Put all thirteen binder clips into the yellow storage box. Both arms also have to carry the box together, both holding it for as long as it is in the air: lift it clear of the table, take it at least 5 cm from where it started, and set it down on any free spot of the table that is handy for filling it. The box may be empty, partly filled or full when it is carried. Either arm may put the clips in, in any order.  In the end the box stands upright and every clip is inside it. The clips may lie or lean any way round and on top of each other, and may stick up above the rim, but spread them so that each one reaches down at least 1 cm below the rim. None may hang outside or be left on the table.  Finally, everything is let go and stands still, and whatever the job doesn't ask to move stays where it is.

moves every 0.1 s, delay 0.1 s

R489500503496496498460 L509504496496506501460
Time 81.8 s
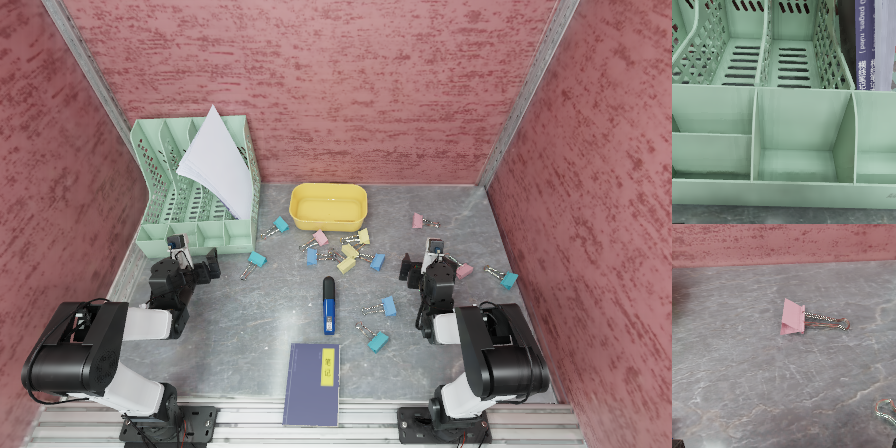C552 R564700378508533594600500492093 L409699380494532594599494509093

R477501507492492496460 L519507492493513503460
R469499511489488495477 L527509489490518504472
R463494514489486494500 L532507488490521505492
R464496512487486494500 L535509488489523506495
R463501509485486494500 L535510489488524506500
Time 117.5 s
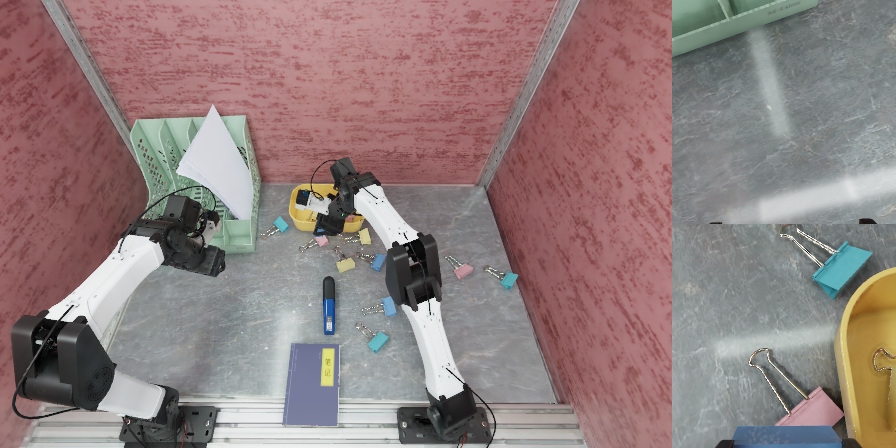C552 R489698401444582512515495599049 L425689362508595531597499477060

hold
R510483506501506502490
R519468512501512504490
R521463522502518506490
R521459529503521507490
R514460534505522508490
R508467536506522508490
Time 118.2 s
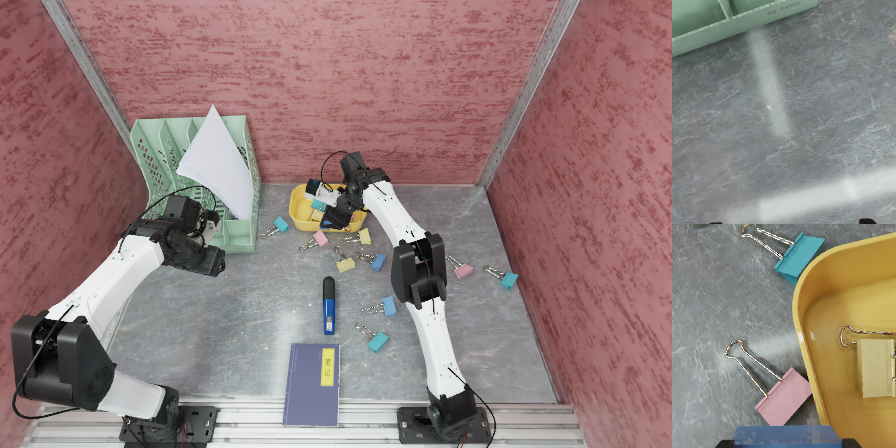C552 R495693407443580519531499595049 L425689362508595531597499477060

R506479538505523507490
R506489540504524506490
R506498543504525506490
R507509545503526506490
R507520544502527506490
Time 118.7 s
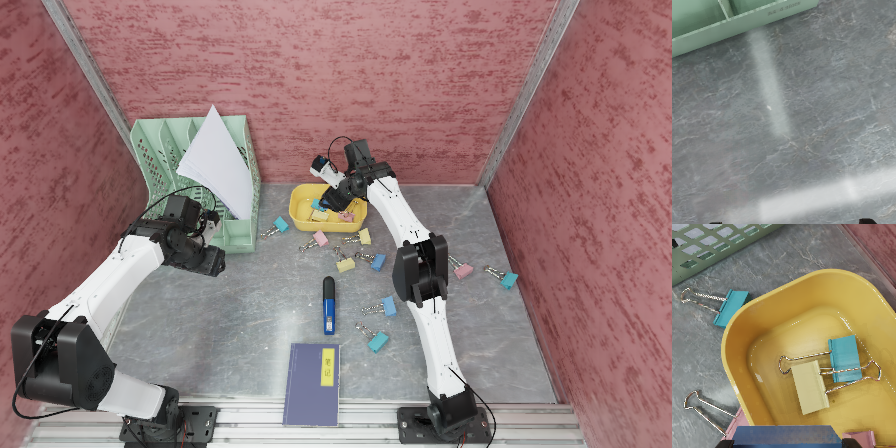C552 R495685418442573537553499585049 L425689362508595531597499477060

R507523543502527506490
R506524541503527506490
R504526540503527506490
R504530537503527506490
R503532535503527506490
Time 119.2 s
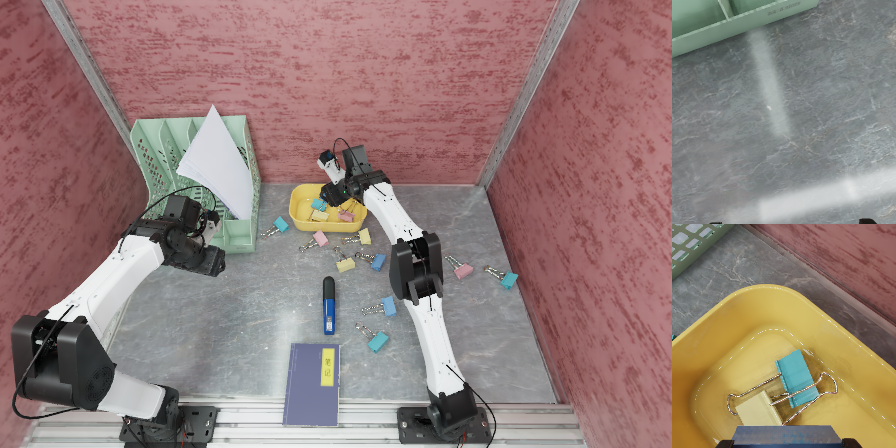C552 R497693431450569553575504566049 L425689362508595531597499477060

R500533531504526506490
R497532528504526506490
R496532525504525506490
R497530523505525506490
R499526520505520504490
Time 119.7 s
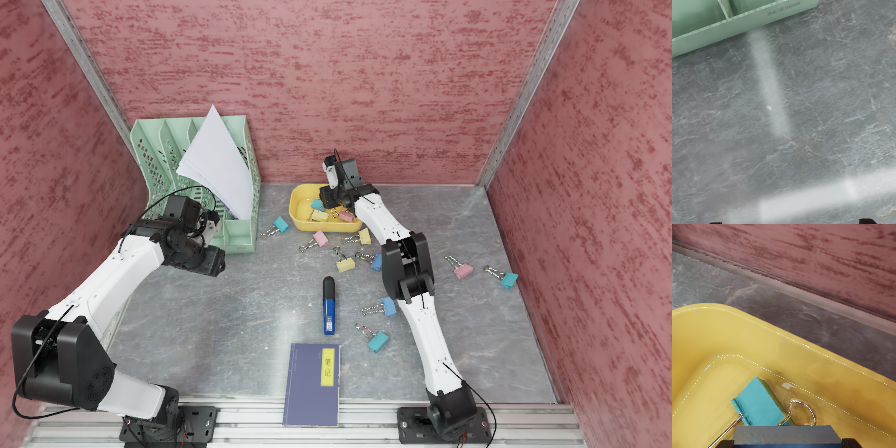C552 R496705439461566565590510543049 L425689362508595531597499477060

R501521517505515502490
R502513513505510501490
R502506510504507500490
R501504507504505500490
R501504506503504499490
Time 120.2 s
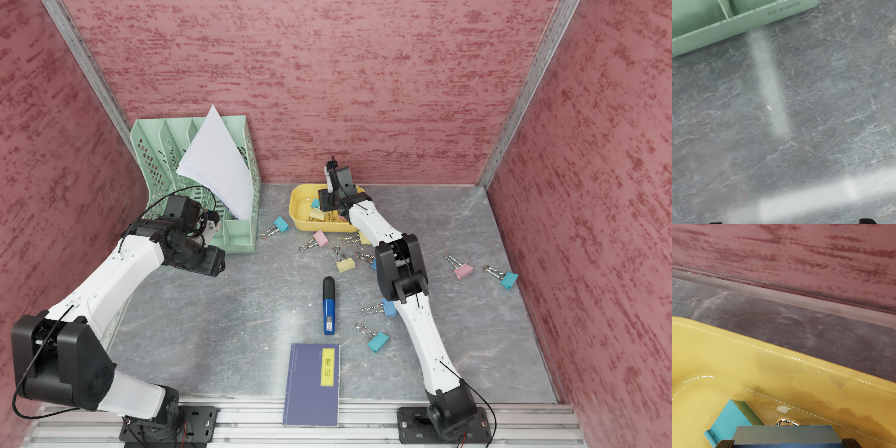C552 R496710443467564570594513533049 L425689362508595531597499477060

R500505505503504499514
R501506505503504499513
R500489505504503500510
R498471505506502501500
R502452490502500500500
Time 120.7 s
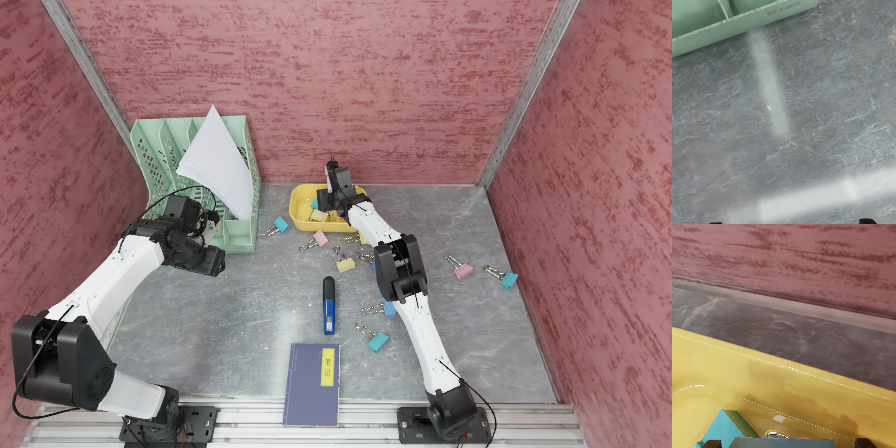C552 R496711444470562572595512530060 L425689362508595531597499477060

R507435476499499498500
R510433466495498496500
R509433463495498495500
R509450461493497495476
R510475456489497493476
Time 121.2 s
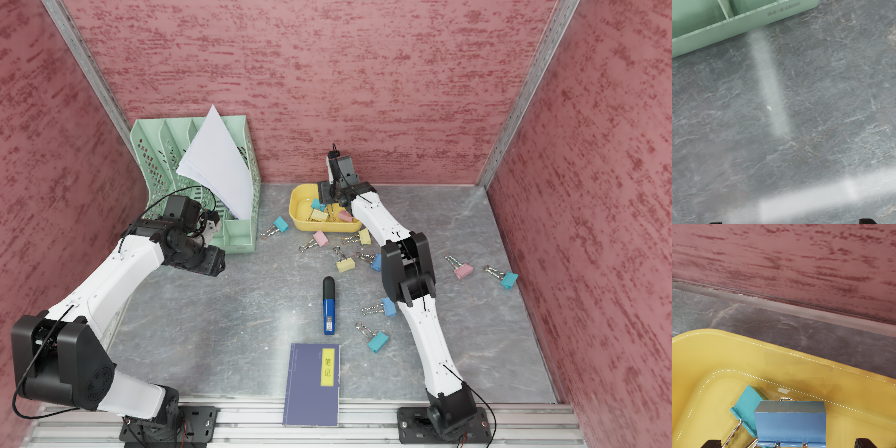C552 R498695437471565570595511529055 L425689362508595531597499477060

R512493453486496491488
R513495453486496491500
R512492453488496491500
R511486453490496492500
R511485454490496493500
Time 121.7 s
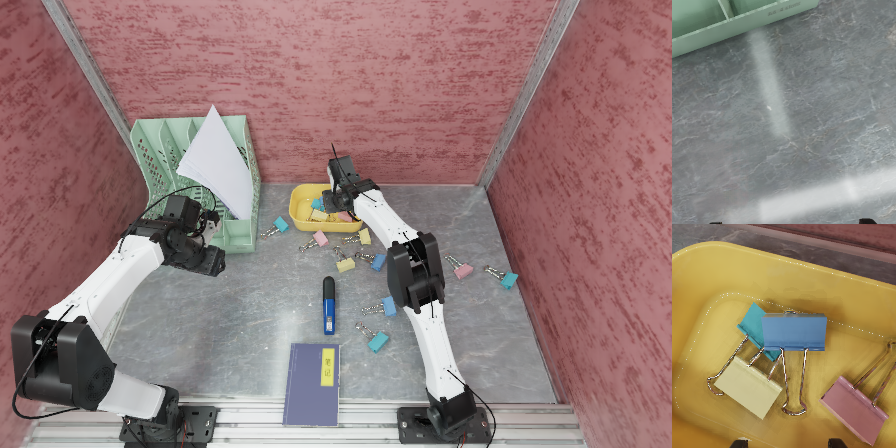C552 R501696422476579557595508530037 L425689362508595531597499477060

R511487455490495493500
R512492456490496493500
R513496454489496493500
R512498454489496492500
R511498455490495493500
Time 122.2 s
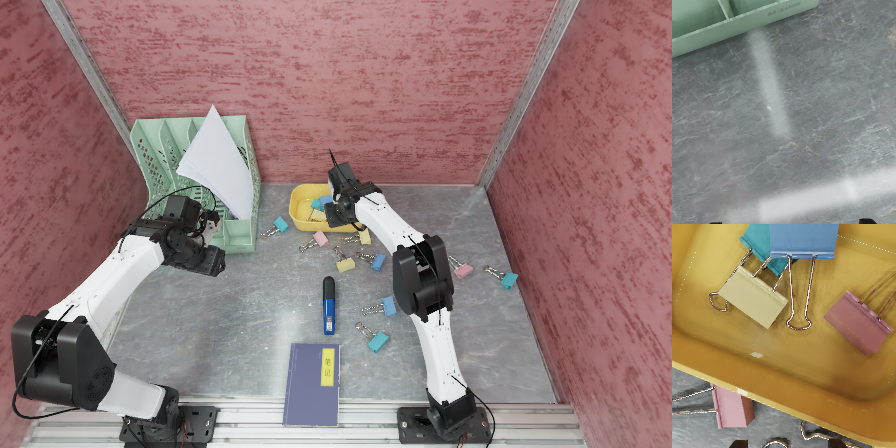C552 R504699408481588544595505532037 L425689362508595531597499477060

R511499456490495493500
R512500457490495493500
R512500460490496493500
R511500464491496494500
R510498470493497495500
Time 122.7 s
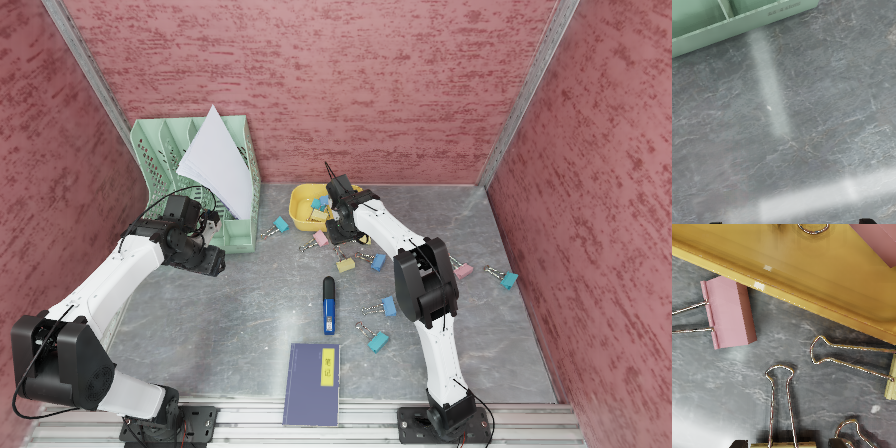C552 R507704395486594531594502535037 L425689362508595531597499477060

R508497475494497496500
R507495479496497496500
R506495481496497497500
R506494483497497497500
R506493487498497498500
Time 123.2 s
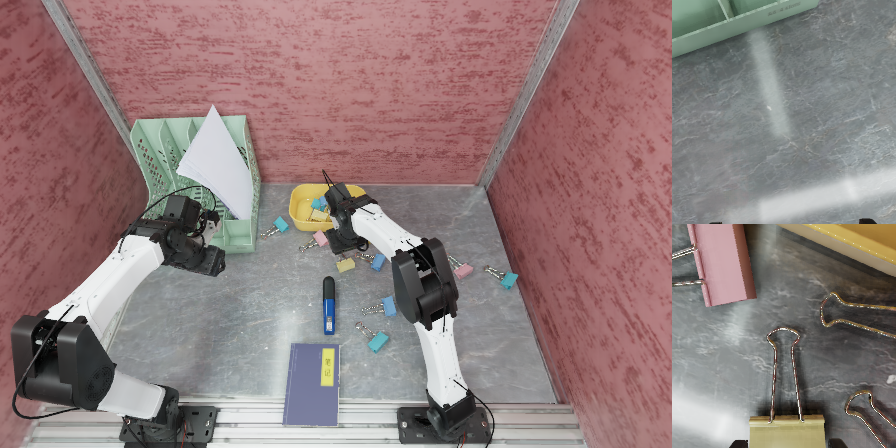C552 R508708389490596524593501536037 L425689362508595531597499477060

R505495490499498498500
R505496491
R504497492
R503498494
R503497494
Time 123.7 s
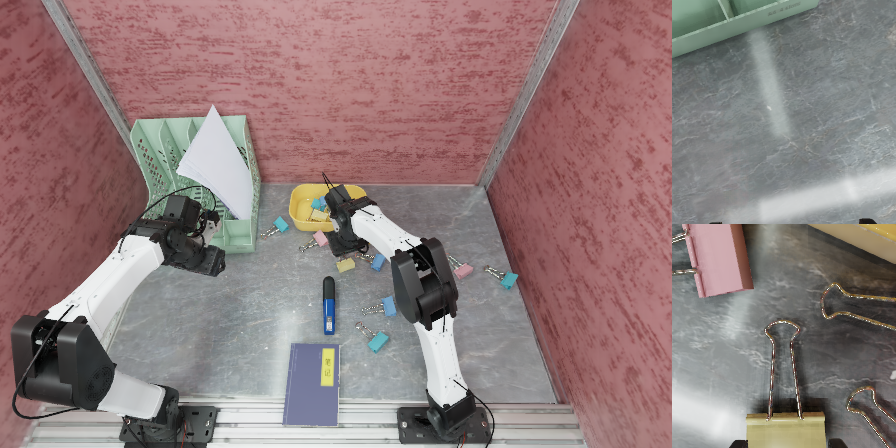C552 R508710389491597523593500536037 L425689362508595531597499477060

R503496493
R504497492
R504497491498498499500
R504496491498498499500
R504496491498498499500
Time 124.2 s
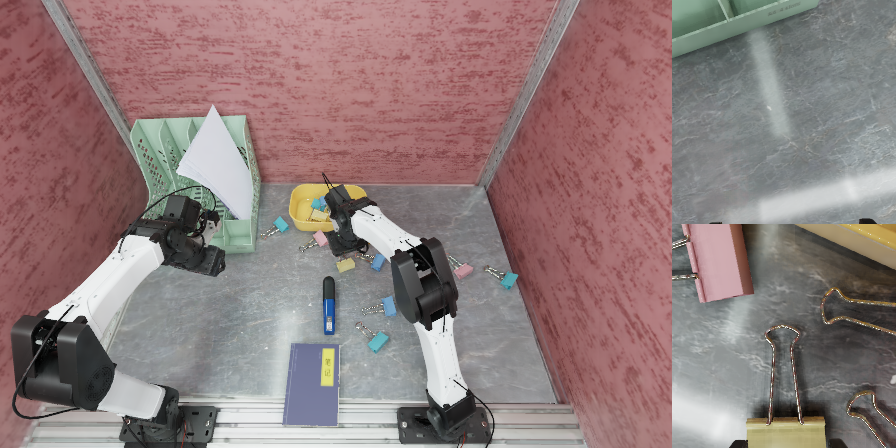C552 R508710389490597524593500536037 L425689362508595531597499477060

R503495492
R503494494
R501492496
R500492498
R500495499
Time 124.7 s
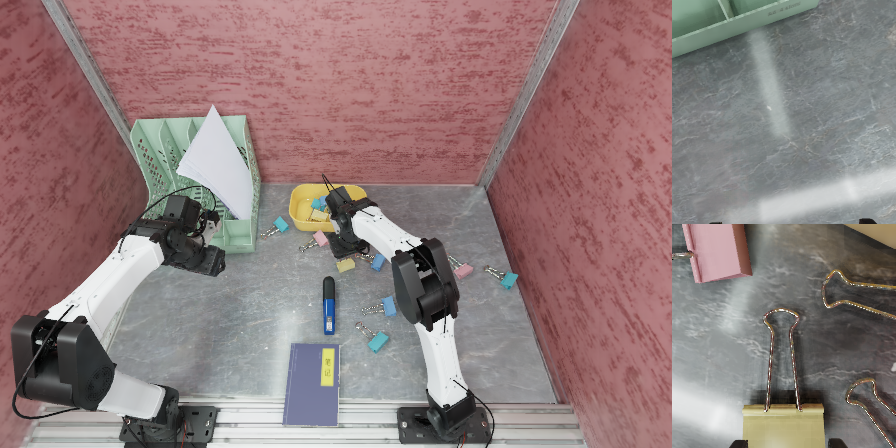C552 R509710387491597522593500538037 L425689362508595531597499477060

R500499500
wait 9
R498513504500499500500
R497524507
R496532509
R496538509
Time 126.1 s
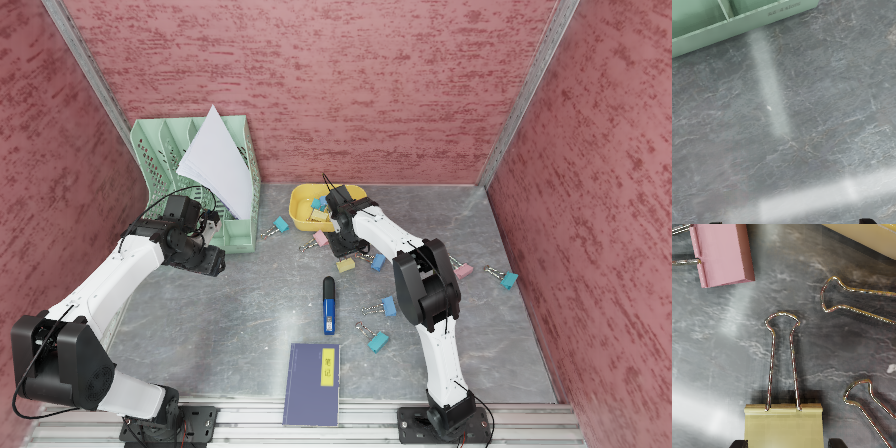C552 R509709388491597524592500538037 L425689362508595531597499477060

R497535507
R498528506
R498520506
R498518506
R499516504
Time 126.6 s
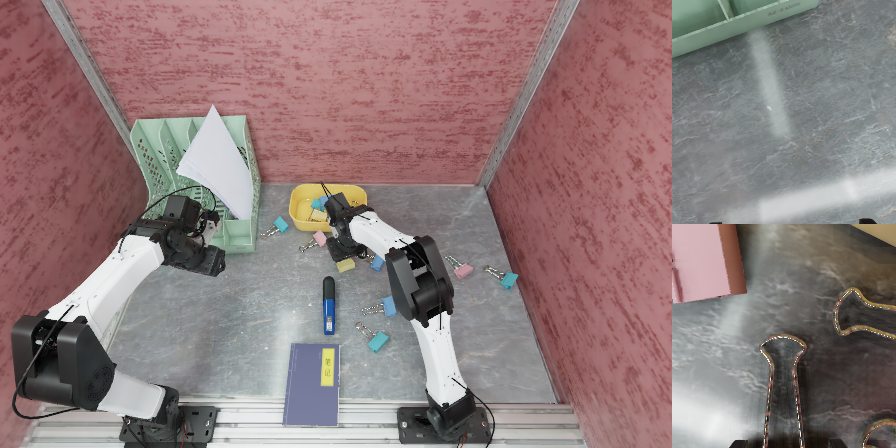C552 R508718390491597524592500538037 L425689362508595531597499477060

R500515502
R500513501
R500513501
R500513500
R501513500
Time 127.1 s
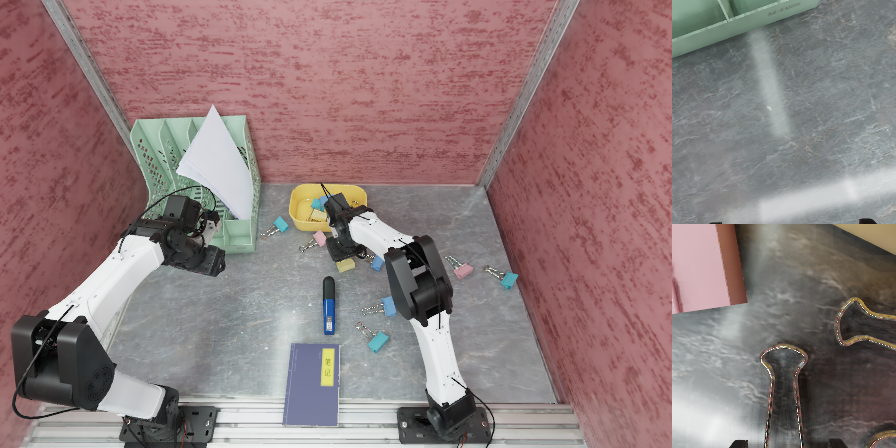C552 R508718390490597524592500539037 L425689362508595531597499477060

R501511500
R501507500
R500502500499500499464
R500500500500500500463
R500499500500500500486
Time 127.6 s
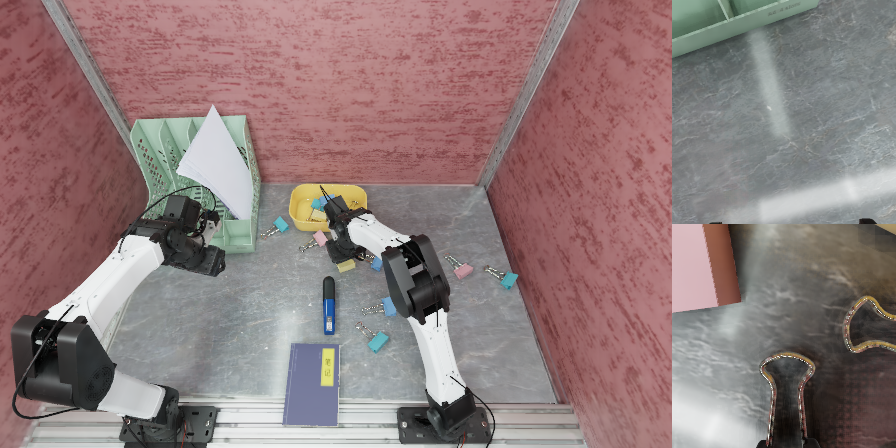C552 R508722390491597523592499539015 L425689362508595531597499477060

R500500501500500500486
R500499500500500500486
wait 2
R500489499
R501479498
R501459504
R499441511
R498433520509501504490
R501441519515502506490
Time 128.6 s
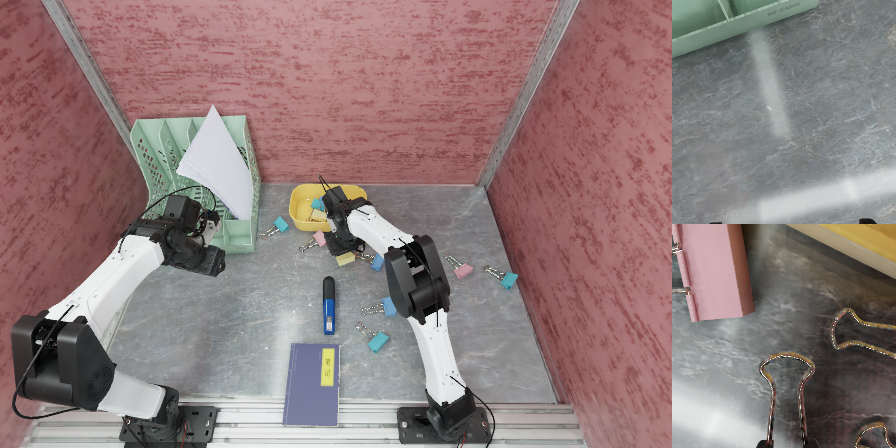C552 R506711393490596525592500539015 L425689362508595531597499477060

R507466506510502503490
R506473504508501502490
R501474506507501503490
R501477505506501502490
R501478504506501502490
